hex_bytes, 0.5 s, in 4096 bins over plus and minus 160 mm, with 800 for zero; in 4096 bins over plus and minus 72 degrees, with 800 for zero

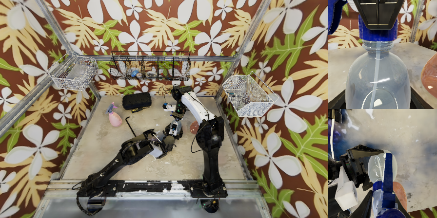R 102 649 438, -1 100 0, 45 0 89, 29. L 96 748 436, 35 3 94, 94 2 -35, 82. Camera 797, 0 78 62, 100 -1 0

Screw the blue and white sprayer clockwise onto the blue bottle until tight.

7FE7F1802805804BBABF17EB7F27FB80A7FB8033B6
